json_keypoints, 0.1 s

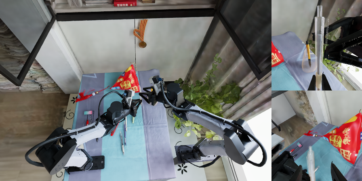R 312 -29 222, 52 82 -24, 74 -58 -35, 45. L 282 -7 172, 59 -77 -24, -70 -63 34, 9. Camera -95 32 933, 51 -3 -86, -8 -100 -1
{"right": {"points": [249.3, -127.5, 251.7, 287.6, -10.6, 233.5, 335.9, -48.0, 211.1]}, "left": {"points": [211.4, 86.2, 200.5, 271.8, -15.8, 176.9, 291.7, 2.3, 167.2]}}

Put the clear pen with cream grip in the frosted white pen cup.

{"right": {"points": [257.0, -110.1, 245.7, 295.5, 6.9, 227.6, 344.3, -31.5, 204.7]}, "left": {"points": [211.5, 90.1, 185.7, 273.9, -8.6, 156.2, 287.8, 4.2, 149.6]}}
